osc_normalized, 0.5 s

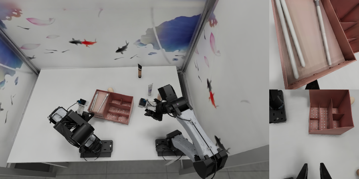R 136 -76 206, 14 63 -77, 98 -21 0, 22. L 179 260 83, 47 -60 -64, -49 -79 38, 0. Camera -191 -20 990, 52 1 -85, -2 -100 -2

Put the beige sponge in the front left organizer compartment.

[0.310, 0.192, 0.201, 0.012, -0.029, 0.132, -0.64, -0.102, 0.262, 0.103, -0.009, 0.003, -0.017, 0.37]
